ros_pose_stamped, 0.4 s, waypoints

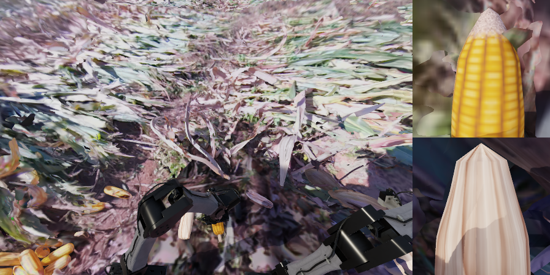R 126 -597 367, -7 -14 -99, -5 -99 15, 57. L 257 -36 125, 25 -3 -97, 20 -98 8, 52. Camera -113 -19 1023, 70 5 -71, 6 -100 -1
right_pose: {position: {x: 0.1260, y: -0.5966, z: 0.3669}, orientation: {x: 0.997, y: -0.025, z: -0.032, w: 0.073}}
right_gripper: {position: 0.0574}
left_pose: {position: {x: 0.2566, y: -0.0361, z: 0.1255}, orientation: {x: 0.986, y: 0.107, z: 0.126, w: 0.027}}
left_gripper: {position: 0.0517}

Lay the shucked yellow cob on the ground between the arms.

right_pose: {position: {x: 0.1223, y: -0.6062, z: 0.3661}, orientation: {x: 0.997, y: -0.016, z: -0.036, w: 0.070}}
right_gripper: {position: 0.0502}
left_pose: {position: {x: 0.2567, y: -0.0362, z: 0.1256}, orientation: {x: 0.986, y: 0.107, z: 0.126, w: 0.027}}
left_gripper: {position: 0.0447}
